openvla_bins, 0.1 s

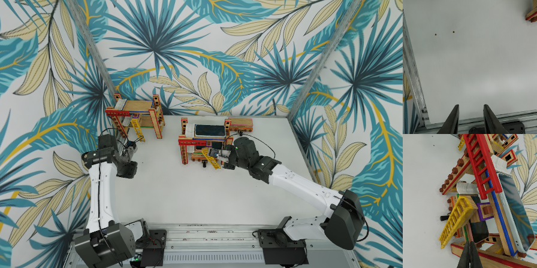R 79 88 796, -58 -12 80, 24 -97 3, 0. L -308 164 757, 2 35 94, 99 15 -8, 30. Camera 896, 2 -62 -78

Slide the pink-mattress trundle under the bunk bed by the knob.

128 129 128 127 128 127 0 128 128 128 128 128 128 82
